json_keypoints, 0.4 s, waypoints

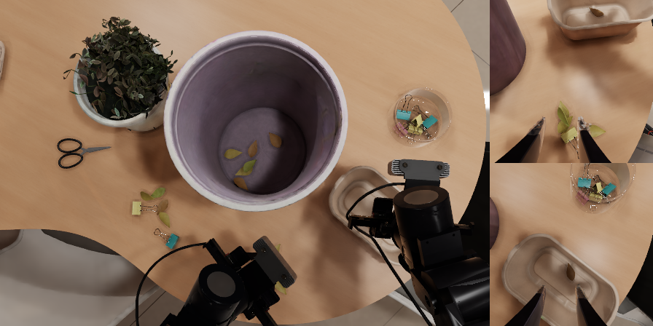R 491 -170 127, 44 1 -90, -5 -100 -4, 31. L 386 35 96, 41 -49 -77, -77 -64 -1, 31. Camera 452 13 857, 13 9 -99, 4 -100 -8
{"right": {"points": [438.4, -171.2, 234.5, 491.9, -144.5, 127.4, 489.5, -195.0, 125.6]}, "left": {"points": [336.6, 93.3, 188.3, 366.5, 18.7, 95.6, 405.9, 51.2, 96.2]}}

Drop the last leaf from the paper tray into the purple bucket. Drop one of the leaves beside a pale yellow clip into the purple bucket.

{"right": {"points": [448.6, -169.5, 184.2, 492.7, -151.6, 71.3, 486.3, -200.9, 71.9]}, "left": {"points": [351.1, 83.3, 144.7, 380.9, 12.9, 48.9, 417.9, 47.1, 48.5]}}
